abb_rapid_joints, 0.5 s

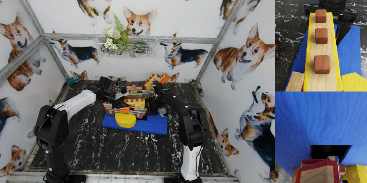R joints 14 117 91 -52 -28 114, 395 -117 80, 5 49 -87, -100 10 0, 43. L joints -20 115 92 -34 52 47, 399 9 169, 4 -86 -51, -100 -8 6, 31. Camera -49 -51 803, 65 0 -76, 2 -100 2
T_ROB_R: MoveAbsJ [13.7,116.5,90.8,-52.1,-27.5,114.0], vmax, fine, tool0;
T_ROB_R: g_MoveTo 43.0;
T_ROB_L: MoveAbsJ [-20.3,115.3,92.0,-33.7,52.4,46.6], vmax, fine, tool0;
T_ROB_L: g_MoveTo 31.4;

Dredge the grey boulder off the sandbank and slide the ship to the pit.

T_ROB_R: MoveAbsJ [14.4,116.5,89.8,-57.7,-30.1,112.3], vmax, fine, tool0;
T_ROB_R: g_MoveTo 0.0;
T_ROB_L: MoveAbsJ [-20.0,118.6,97.8,-39.9,53.6,54.7], vmax, fine, tool0;
T_ROB_L: g_MoveTo 0.0;
